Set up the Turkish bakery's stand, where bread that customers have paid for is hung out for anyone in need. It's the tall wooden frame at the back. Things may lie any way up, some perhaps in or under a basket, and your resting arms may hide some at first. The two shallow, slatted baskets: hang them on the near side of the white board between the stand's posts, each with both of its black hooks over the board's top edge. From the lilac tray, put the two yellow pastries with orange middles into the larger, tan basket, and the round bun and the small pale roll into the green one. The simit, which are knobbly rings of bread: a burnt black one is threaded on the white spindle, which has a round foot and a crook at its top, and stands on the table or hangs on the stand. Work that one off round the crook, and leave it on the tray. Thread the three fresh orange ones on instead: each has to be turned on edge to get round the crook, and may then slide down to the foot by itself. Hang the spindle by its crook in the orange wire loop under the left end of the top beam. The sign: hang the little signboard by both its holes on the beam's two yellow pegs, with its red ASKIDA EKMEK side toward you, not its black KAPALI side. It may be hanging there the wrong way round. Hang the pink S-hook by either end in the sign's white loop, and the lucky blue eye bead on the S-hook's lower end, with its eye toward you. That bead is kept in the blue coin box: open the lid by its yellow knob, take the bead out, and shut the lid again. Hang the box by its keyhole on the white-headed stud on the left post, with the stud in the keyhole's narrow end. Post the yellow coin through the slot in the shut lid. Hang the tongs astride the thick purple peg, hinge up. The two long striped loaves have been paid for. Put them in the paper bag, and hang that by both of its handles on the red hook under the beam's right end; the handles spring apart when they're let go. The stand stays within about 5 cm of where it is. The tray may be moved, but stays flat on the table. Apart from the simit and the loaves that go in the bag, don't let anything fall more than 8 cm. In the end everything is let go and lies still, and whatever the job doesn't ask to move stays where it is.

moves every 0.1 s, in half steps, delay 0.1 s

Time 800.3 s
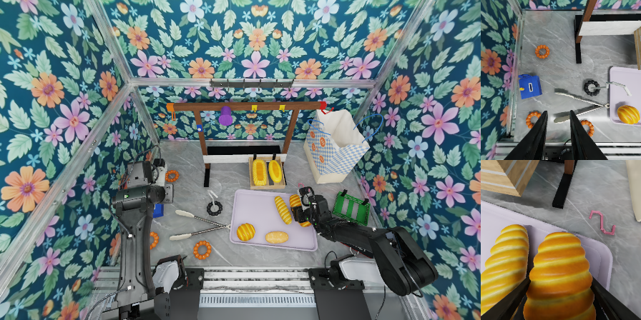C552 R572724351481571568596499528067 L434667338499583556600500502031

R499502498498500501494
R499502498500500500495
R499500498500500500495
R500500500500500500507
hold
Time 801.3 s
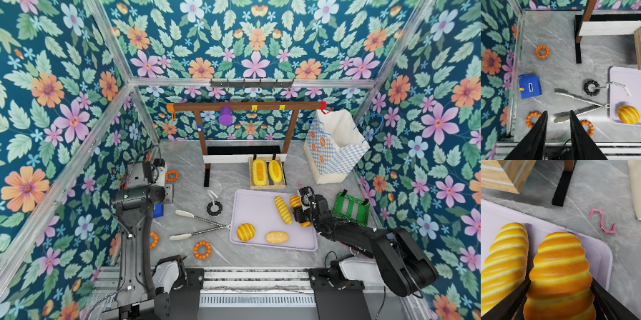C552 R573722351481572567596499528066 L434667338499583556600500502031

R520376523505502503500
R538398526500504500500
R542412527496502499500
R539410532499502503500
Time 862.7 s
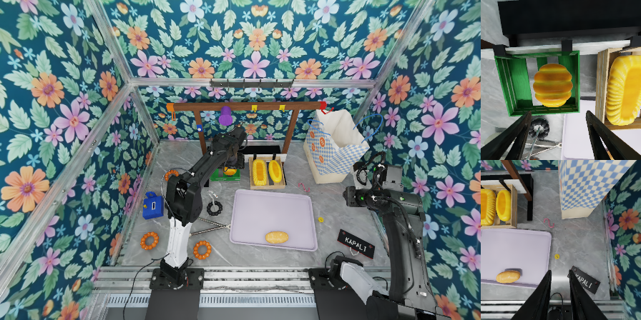C552 R603668337500583556600500500028 L492691384501595531600500496075

L547506443508544493500
L554508445510548491500
L551502455509542489500
L556498453511544488500
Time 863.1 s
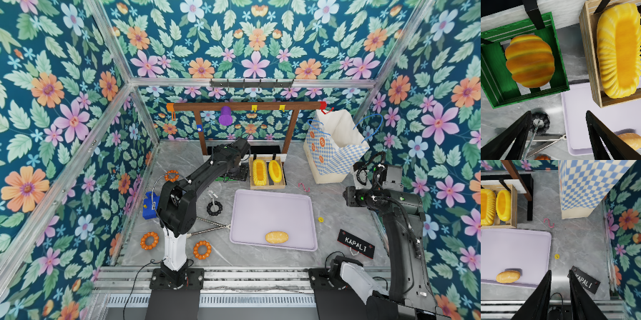C552 R603668337500583556600500500028 L497694373506595530597501477075

L560498450512546486500
L548500453511540488500
L555500447510544486484
L558500446510548486484
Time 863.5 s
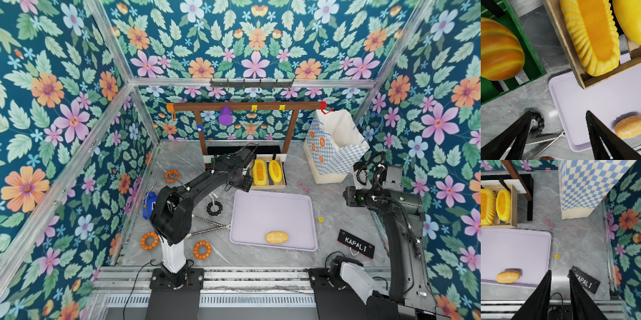C552 R603668337500583556600500500028 L503697364514594530592499460071

L550500451509542489491
L556502445509544489500
L559504442510546486500
L551502448508540487500
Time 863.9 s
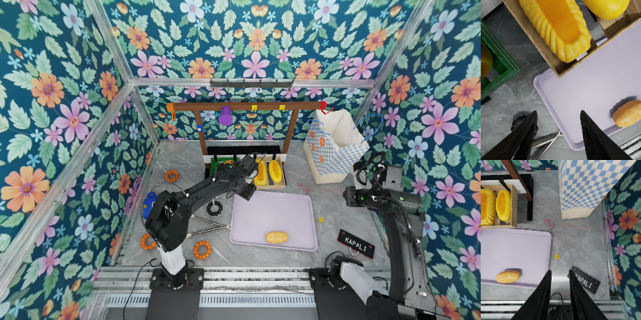C552 R603668337500583556600500500028 L509699356521594528583499444059

L553502443508544487500
L557502442510546484500
L548502447508542487500
L555502441508546487500
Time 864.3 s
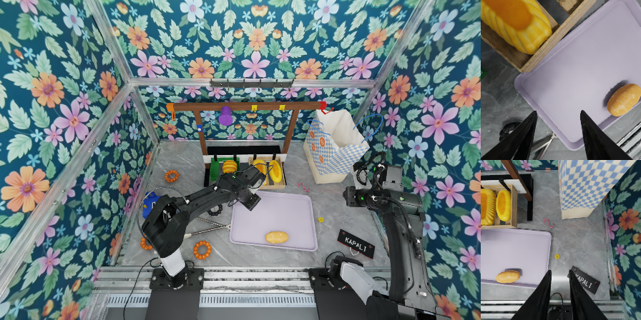C552 R603668337500583556600500500028 L515702347528593525571498429059

L558502438510548484500
L548502445508542487500
L552502438508544485500
L557502436508546485500
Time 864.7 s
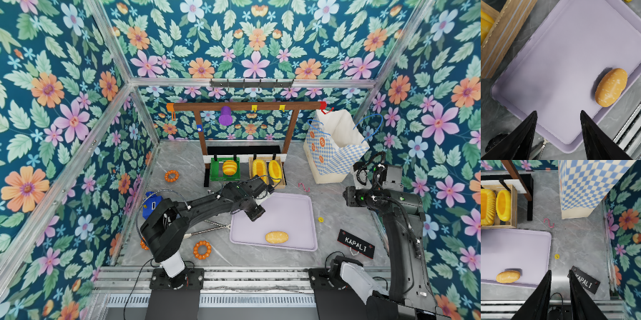C552 R603668337500583556600500500028 L521705338534592521556498417059

L550500445506540486500
L552502440506544486500
L548502445506542486500
L545506444506540486500
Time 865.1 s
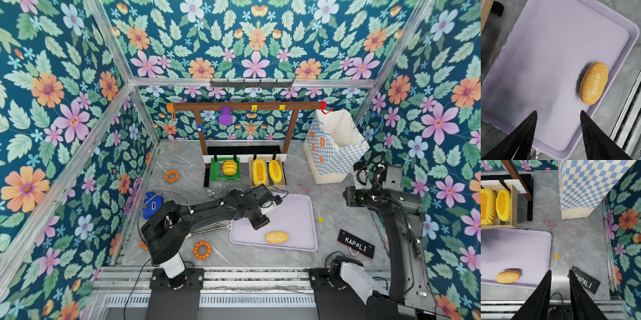C552 R603668337500583556600500500028 L527707329539591516540499408059

L538500454504532486500
L534498462502528487500
L532498467503526489500
L529502466503526489500
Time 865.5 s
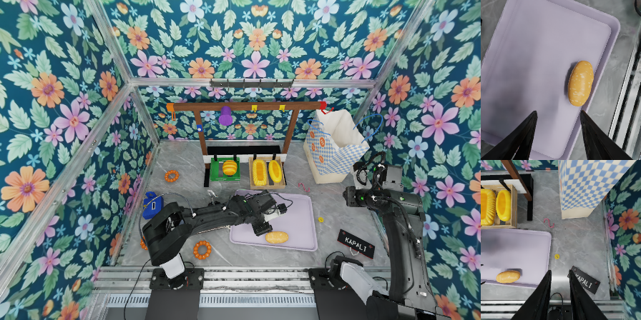C552 R603668337500583556600500500028 L531708324543590513529500404059

L527504464501524491500
L523506467500522492500
L522506470500520492500
L522508470500520492500
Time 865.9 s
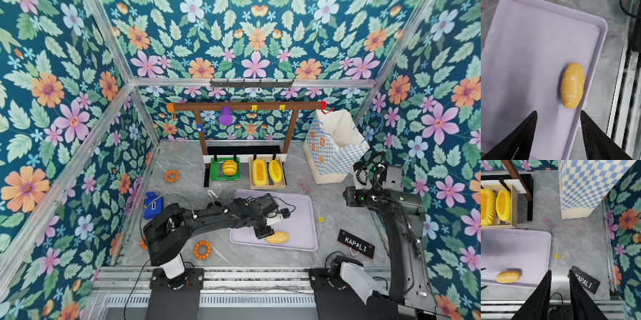C552 R603668337500583556600500500028 L533708320545589511521501402059

L520510471500520492500
L519510473498518494500
L516508478498516494500
L514508483498514494500
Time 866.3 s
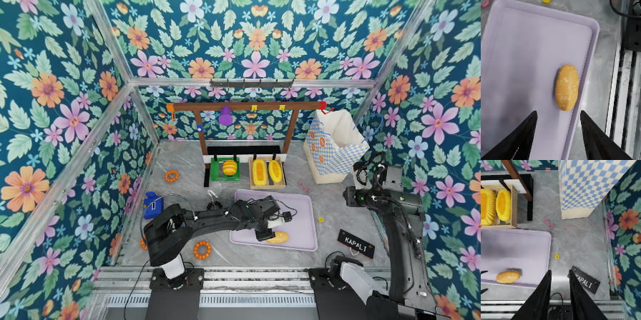C552 R603668337500583556600500500028 L535709318546588509517502401059

L512508486498512494500
L512508486498510494500
L512508486496510495500
L510508486496508495500
